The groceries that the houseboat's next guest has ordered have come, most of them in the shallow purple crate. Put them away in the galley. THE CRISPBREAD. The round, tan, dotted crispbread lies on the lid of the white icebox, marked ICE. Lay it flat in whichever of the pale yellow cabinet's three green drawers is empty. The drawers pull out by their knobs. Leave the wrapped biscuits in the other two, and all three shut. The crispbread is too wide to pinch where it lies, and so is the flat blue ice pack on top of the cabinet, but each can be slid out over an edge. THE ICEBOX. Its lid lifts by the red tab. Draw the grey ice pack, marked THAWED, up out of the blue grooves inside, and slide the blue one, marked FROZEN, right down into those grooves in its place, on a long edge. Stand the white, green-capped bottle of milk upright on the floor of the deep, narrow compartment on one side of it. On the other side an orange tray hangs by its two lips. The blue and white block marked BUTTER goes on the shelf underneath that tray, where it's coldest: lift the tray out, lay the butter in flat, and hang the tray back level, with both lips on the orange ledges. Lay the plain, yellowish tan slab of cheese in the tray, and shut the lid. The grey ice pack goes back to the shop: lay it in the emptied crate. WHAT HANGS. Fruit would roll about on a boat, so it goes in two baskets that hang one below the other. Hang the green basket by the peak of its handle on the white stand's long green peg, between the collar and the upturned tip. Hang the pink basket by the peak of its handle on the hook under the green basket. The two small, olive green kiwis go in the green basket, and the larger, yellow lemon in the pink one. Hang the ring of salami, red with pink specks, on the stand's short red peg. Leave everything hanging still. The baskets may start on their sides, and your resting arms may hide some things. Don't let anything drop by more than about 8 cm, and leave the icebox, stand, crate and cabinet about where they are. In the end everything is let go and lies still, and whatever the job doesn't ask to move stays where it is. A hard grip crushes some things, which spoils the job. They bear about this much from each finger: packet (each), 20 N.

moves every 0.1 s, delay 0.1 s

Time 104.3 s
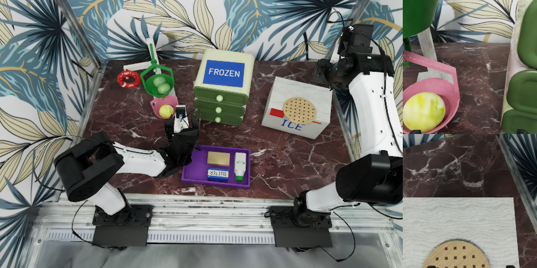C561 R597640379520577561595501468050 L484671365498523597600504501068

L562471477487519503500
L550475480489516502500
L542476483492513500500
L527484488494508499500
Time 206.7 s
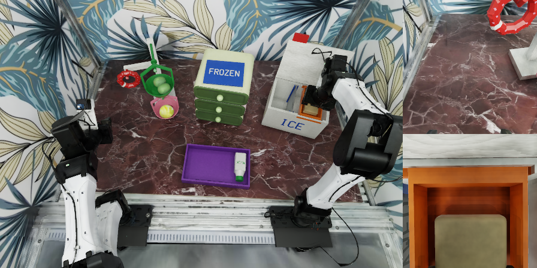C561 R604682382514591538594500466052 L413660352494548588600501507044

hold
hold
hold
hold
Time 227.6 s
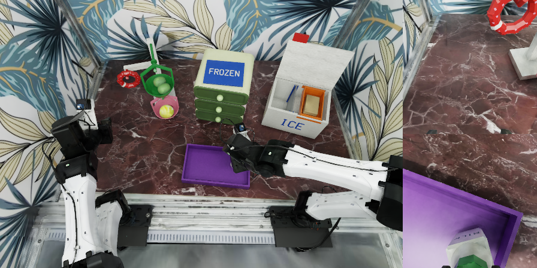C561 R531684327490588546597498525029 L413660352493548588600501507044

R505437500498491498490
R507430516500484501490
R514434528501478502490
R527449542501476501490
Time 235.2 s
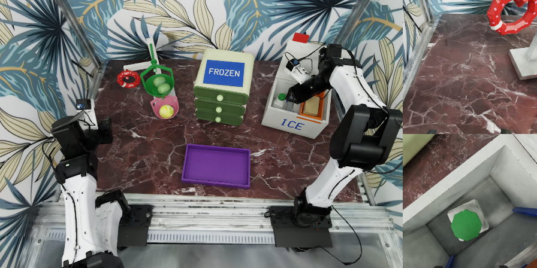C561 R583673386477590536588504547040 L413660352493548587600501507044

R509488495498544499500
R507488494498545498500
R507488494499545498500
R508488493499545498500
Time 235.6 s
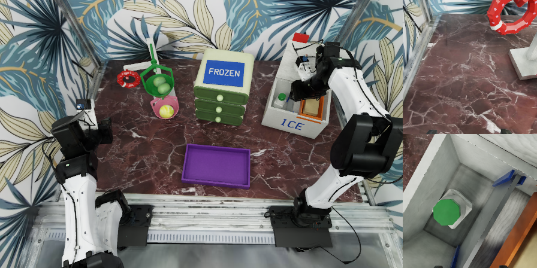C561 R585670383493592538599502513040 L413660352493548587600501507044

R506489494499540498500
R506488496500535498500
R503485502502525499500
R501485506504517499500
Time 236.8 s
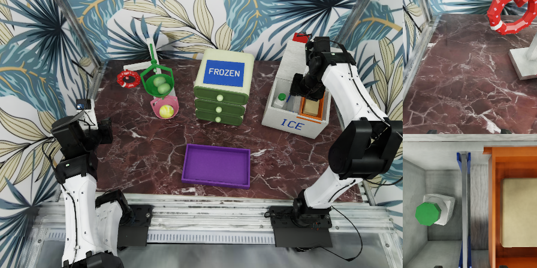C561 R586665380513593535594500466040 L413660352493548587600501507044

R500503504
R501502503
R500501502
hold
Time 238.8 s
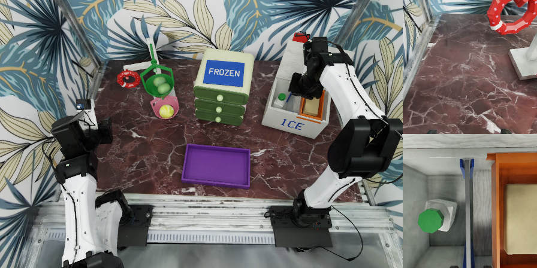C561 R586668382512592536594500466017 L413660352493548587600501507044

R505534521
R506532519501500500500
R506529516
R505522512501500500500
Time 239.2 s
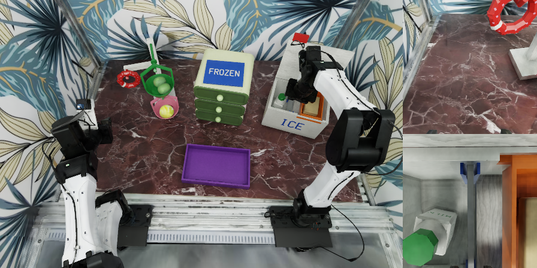C561 R587680386512593535594500467017 L413660352493548587600501507044

R504519507500500500500
R504511505
R503506503
R503503502
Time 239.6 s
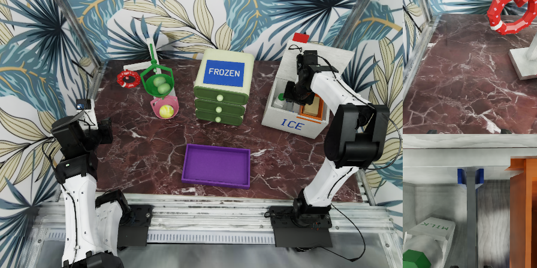C561 R587684388512593535594501466017 L413660352493548587600501507044

R502503501
R502503500
R502503500
R502503500
R502502500
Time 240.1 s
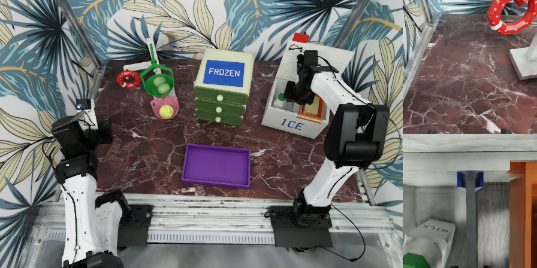C561 R588684388512593536594501466017 L413660352493548587600501507044

hold
hold
hold
hold
R500500500500500500483
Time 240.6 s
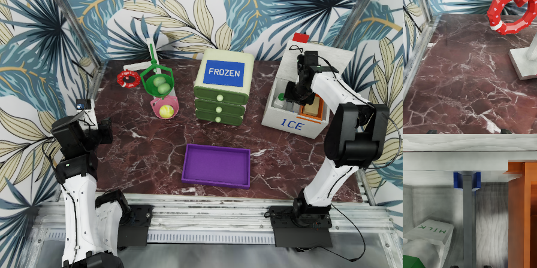C561 R588684388512593535594500467017 L413660352493548587600501507044

R500500500500500500483
R500500500500500500495
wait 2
R501492495497500499496
R501484491495500499496
R501470490495500499496
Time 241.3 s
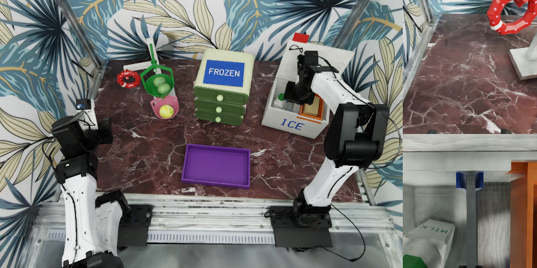C561 R588684388511593534594501467005 L413660352493548587600501507044

R501458490496500499496
R501452490496500499496
R500450488496500499496
R500450487496500499496
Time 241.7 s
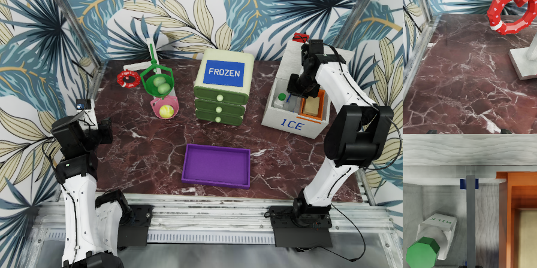C561 R588673388511594533594500467005 L413660352493548587600501507044

R501452486496500499496
R500449490498498498496
R500445494500497497496
R492453486506490491496
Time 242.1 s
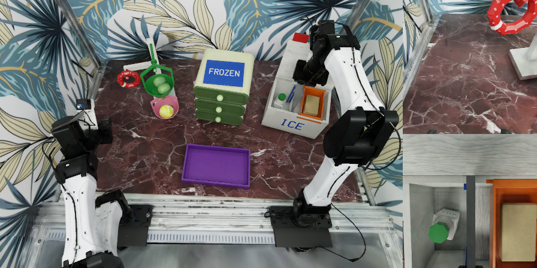C561 R588654388512593535595500468005 L413660352493548587600501507044

R484463477510484487496
R474477457511479483496
R465473452516474481496
R464472453520473481496
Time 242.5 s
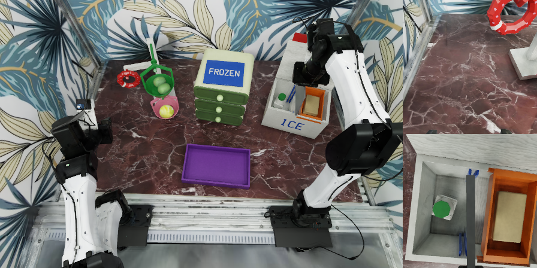C561 R580651376516590540598489487005 L413660352493548587600501507044

R467474457521474481496
R468481461520475481496
R467487463519476481496
R465491465519477482496
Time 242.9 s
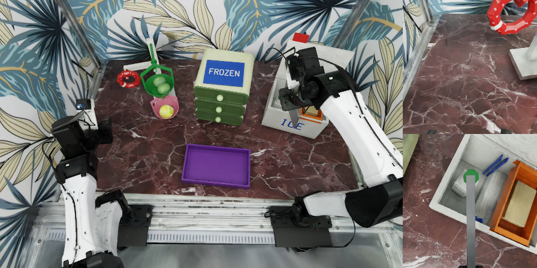C561 R568648361516582555596473512005 L413660352493548587600501507044

R465493467520478483496
R464496469521478484496
R463499471521479485496
R460502474521478487496
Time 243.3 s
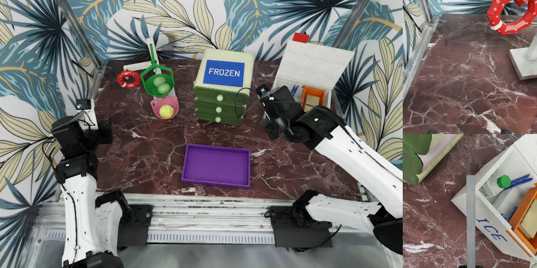C561 R552653345509571569578451540005 L413660352493548587600501507044

R457504476521478488496
R454507477521478490496
R450509478521477491496
R446514480520476492496
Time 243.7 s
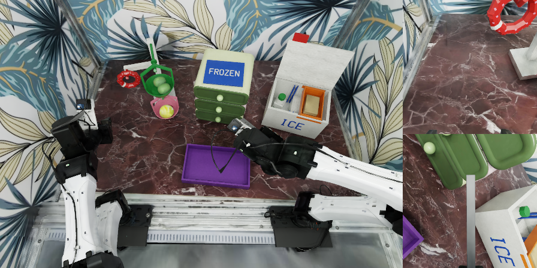C561 R536661334496561579553434554005 L413660352493548587600501507044

R443518481520476492496
R443522481519476492496
R442522481518476492496
R451518485515480494496
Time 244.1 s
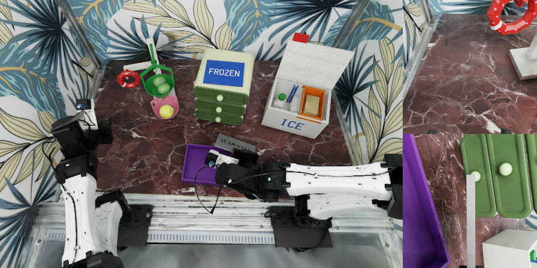C561 R519676326482554582522421557005 L413660352493548587600501507044

R459513487513483496496
R472505492510489499496
R481502494508493500496
R488495497506497503496
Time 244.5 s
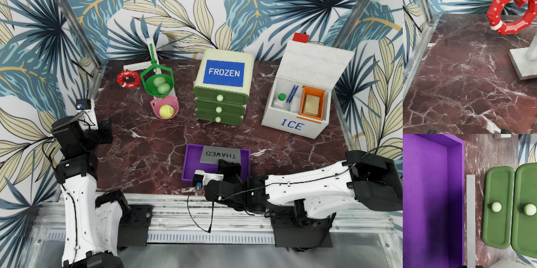C561 R511684323474552582505416554005 L413660352493548587600501507044

R493492499505499504496
R496489500504500505496
R497489500504501505496
R498490500504501504496
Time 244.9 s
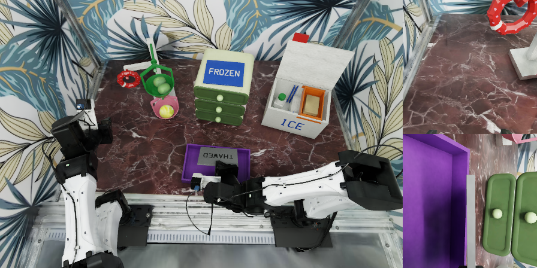C561 R509685322473551582502415553005 L413660352493548587600501507044

R498490500504501504496
R498491501503501504496
R499493501502501503496
R499494501
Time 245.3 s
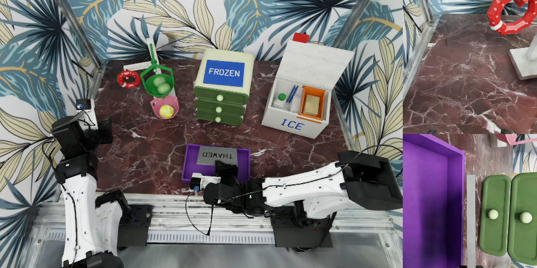C561 R509683322472548583504414551005 L413660352493548587600501507044

R500496500
R500497500
R500499499
hold
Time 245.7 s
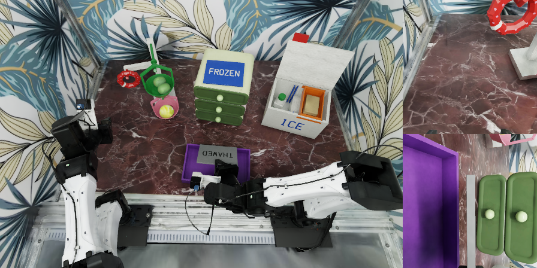C561 R509682323472547584506414550005 L413660352493548587600501507044

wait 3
R497510501500501502496
R495518502500501505496
R496527502500502503496
R498530502
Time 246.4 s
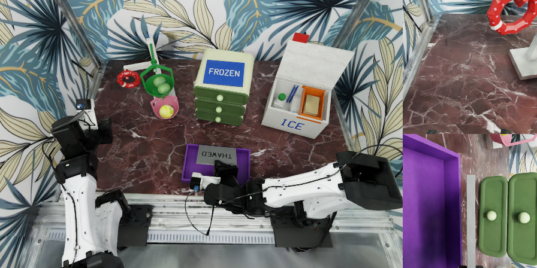C561 R508686322471546584506414550005 L413660352493548587600501507044

R497524502500502502496
R498518502
R499515502500501502496
R501515502500501500496
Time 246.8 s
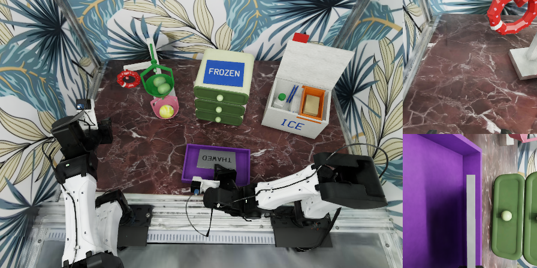C561 R508693322472546584506414550005 L413660352493548587600501507044

R501511502
R501508502
R501505503
R501505503
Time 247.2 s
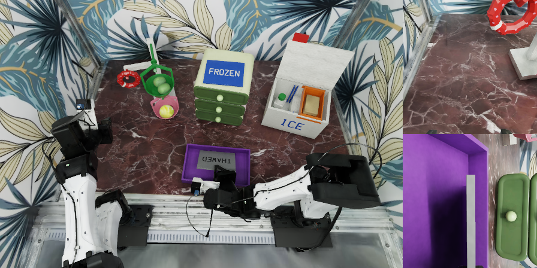C561 R508695322472546584506414550005 L413660352493548587600501507044

R502505502
R503505502
R503505502
R502503502
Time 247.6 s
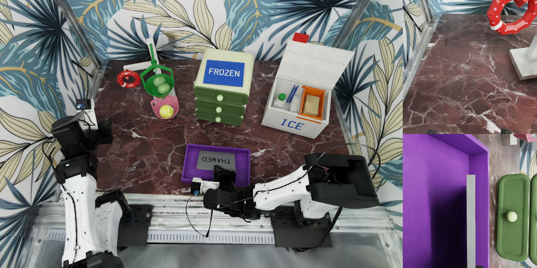C561 R508695322472546584506414550005 L413660352493548587600501507044

hold
hold
hold
R500500501500501500516
R500500500500501500516
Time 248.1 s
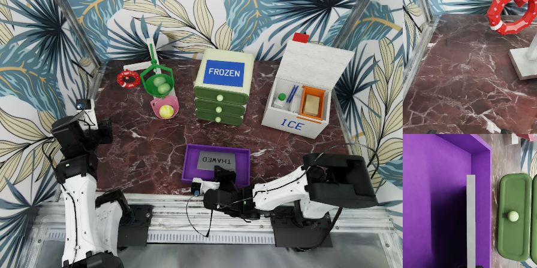C561 R508696322472547584506413550007 L413660352493548587600501507044

R500500500500500500513
hold
hold
hold
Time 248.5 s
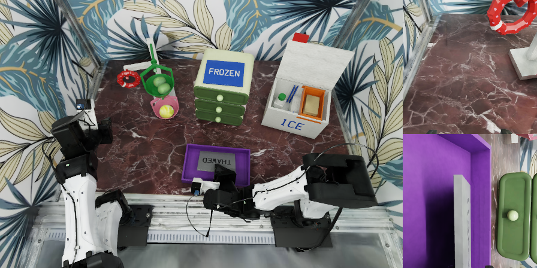C561 R508696322472546584506413550019 L413660352493548587600501507044

R503500493500501499500
R506500487500503499500
R508499481500503497500
R505496476500502497500
R505487476500501496500
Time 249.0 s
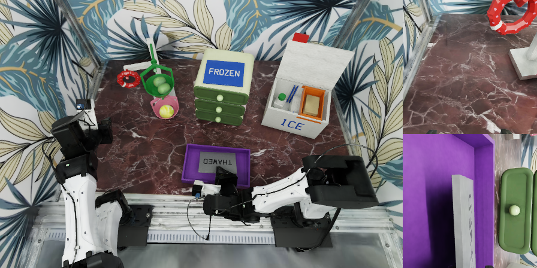C561 R509696318474547584506414550019 L413660352493548587600501507044

R507479477501501494500
R505460483501501497500
R502442489500502501500
R501436512499508510500
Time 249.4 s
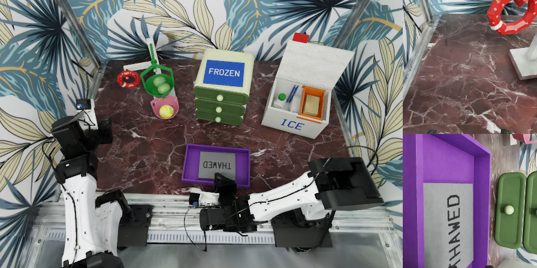C561 R507686312474547584506414550019 L413660352493548587600501507044

R500440531498513517500
R506449552496519521500
R508452565495522524500
R505451568494523528500
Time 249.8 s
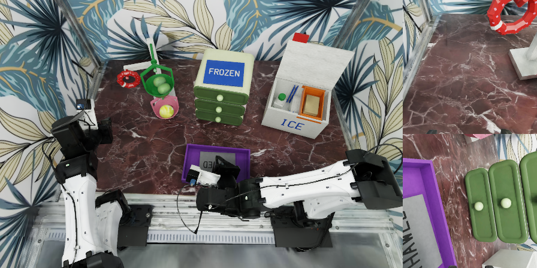C561 R510669327483543588535419547019 L413660352493548587600501507044

R501451567494522531500
R499454567494522532500
R499459568493522533500
R499467569492523533500
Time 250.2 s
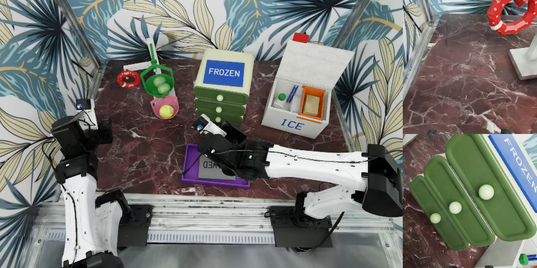C561 R514654348496542591567434533019 L413660352493548587600501507044

R500472568492524533500
R501477566491524532500
R502481565491524532500
R503484563491524531500
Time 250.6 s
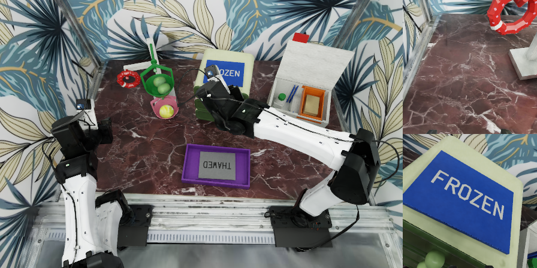C561 R517641377511545589593465506019 L413660352493548587600501507044

R503487561491523529500
R501491550492518525500
R500495539493514520500
R499498525494508514500
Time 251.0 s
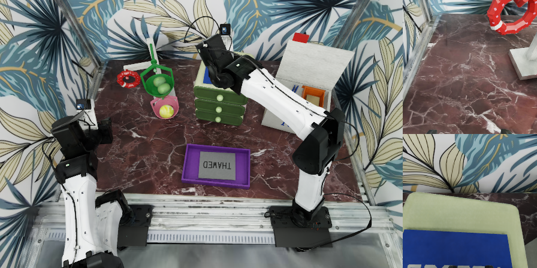C561 R520634399520550584598492482019 L413660352493548587600501507044

R496498519496505510500
R494502507496501506500
R495504500496499503500
R496507496496498501500
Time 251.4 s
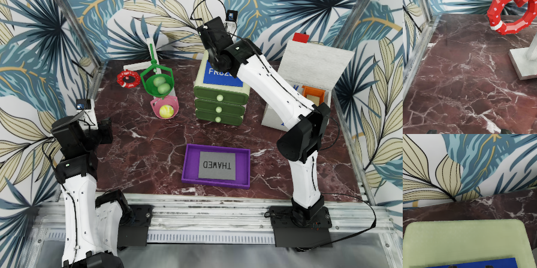C561 R521632404521551583597500476019 L413660352493548587600501507044

R495505497496497501500
R495504498497497501500
R495504498497497501500
R495503499498498501500
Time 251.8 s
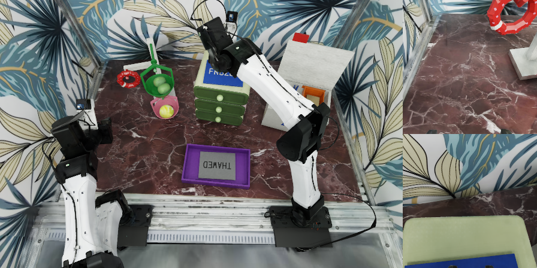C561 R521633404520553582597500476019 L413660352493548587600501507044

R496502499
R498501500
hold
hold
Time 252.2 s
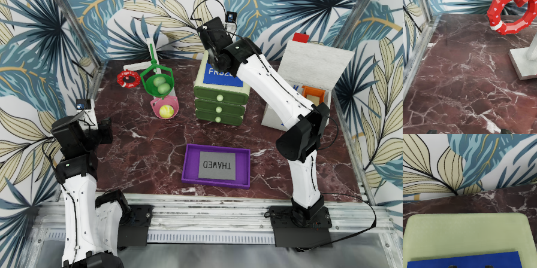C561 R520634404519555582597500477019 L413660352493548587600501507044

hold
R500507515501499501540
R499514530502498501540
R500523539503498501532
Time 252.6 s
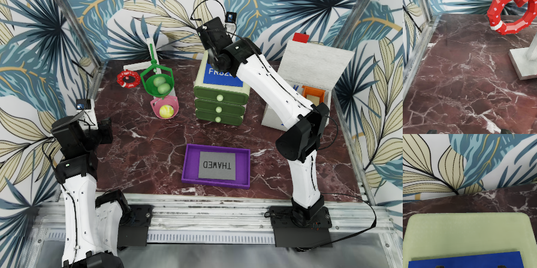C561 R519636406518555582598501478058 L413660352493548587600501507044

R504527543503499501511
R503524528503499501506
R500522514
R498519503502499499500
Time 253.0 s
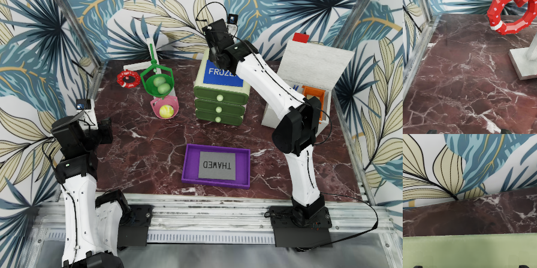C561 R523646416519555581597501476069 L413660352493548587600501507044

R496510497
R496497493504499501500
R497501486
R496503476
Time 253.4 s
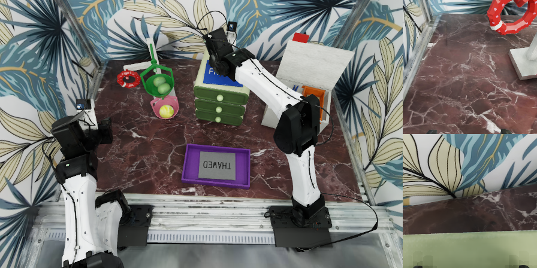C561 R522650416519553582597503476069 L413660352493548587600501507044

R494504466
R493505460498499499500
R492505458497500499500
R494506461497500499500
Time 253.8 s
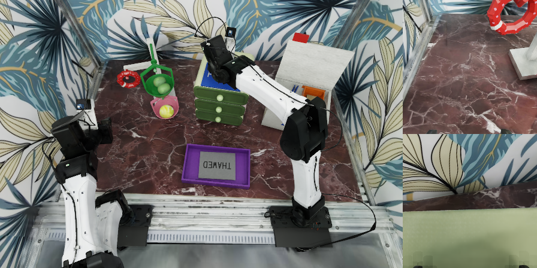C561 R520650408519552583597502477069 L413660352493548587600501507044

R495506462497500499500
R498506466496500498500
R499507469496499497500
R502503478495499497500
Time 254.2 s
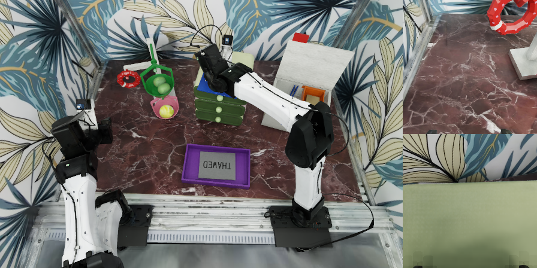C561 R517650400518552583597503477069 L413660352493548587600501507044

R505499484495499496500
R505490490495499496500
R505480492496499497500
R502475497498499499500
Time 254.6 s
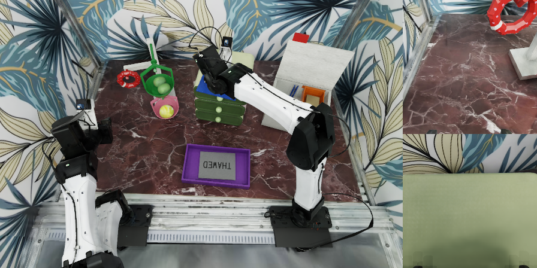C561 R518647397519555581597500477069 L413660352493548587600501507044

R500477500500499500500
R500490500
hold
R502504499
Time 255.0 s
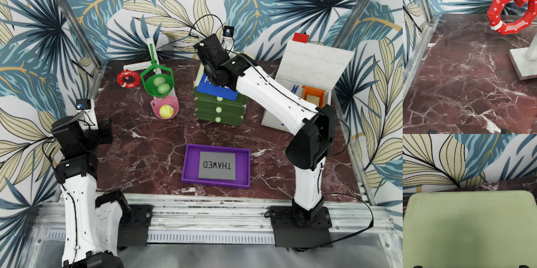C561 R518640398518554582597502478069 L413660352493548587600501507044

R501502499
hold
hold
hold
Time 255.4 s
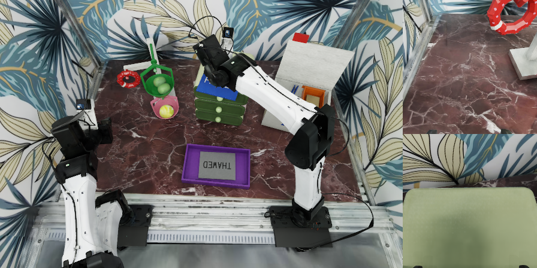C561 R518642397518555581597501478069 L413660352493548587600501507044

hold
R503487496503498493492
R506475491506495486492
R510466478510491476484
R512459464514488469484
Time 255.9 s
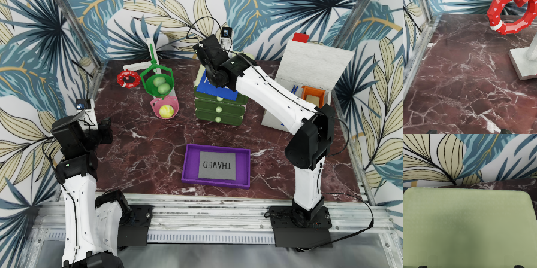C561 R518641397520553583598490482057 L413660352493548587600501507044

R514453453516486466484
R514448452518486466484
R513453456519486467484
R512462459518487466488
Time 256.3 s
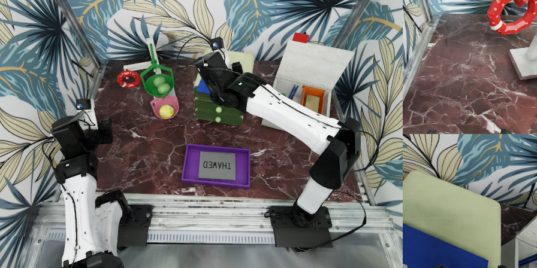C561 R521631381519536591590457498031 L413660352493548587600501507044

R508473463518487466494
R504478466518486467500
R501486470518486468500
R498490473519486469500
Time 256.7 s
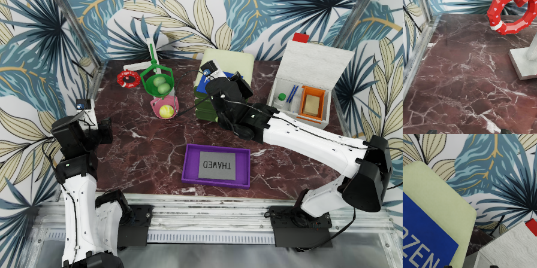C561 R521630369512519597567426507026 L413660352493548587600501507044

R494498477519486470500
R492505479520485471500
R489513481519484471500
R486517482518483472500
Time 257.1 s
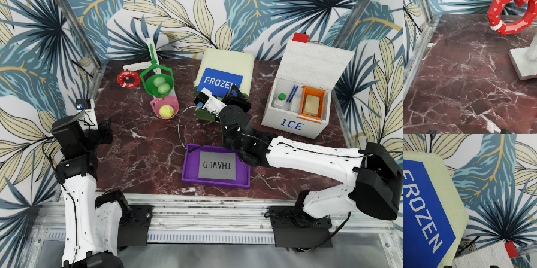C561 R519640363501506600533406506026 L413660352493548587600501507044

R485517484516484475500
R484521486513485477500
R488519488509488483500
R492516490506490489500
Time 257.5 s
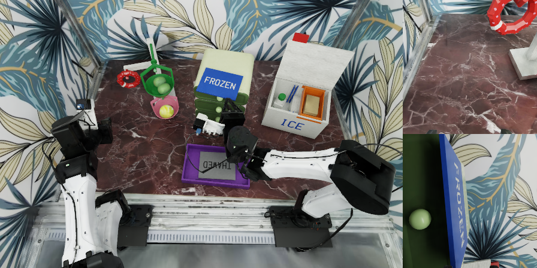C561 R516651360489501599503400501026 L413660352493548587600501507044

R495505492505493496500
R497499493504495500500
R498496494503496502500
R499497494502497502500
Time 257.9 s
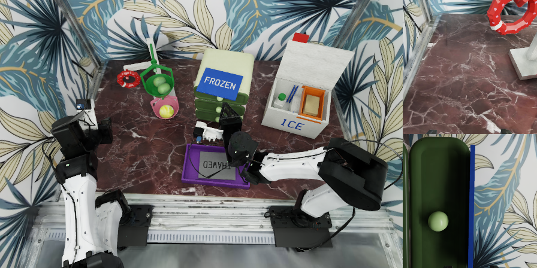C561 R515652360485499599498400498026 L413660352493548587600501507044

R500498494502497502500
R500499494501497502500
R500498495501498502500
R499497497
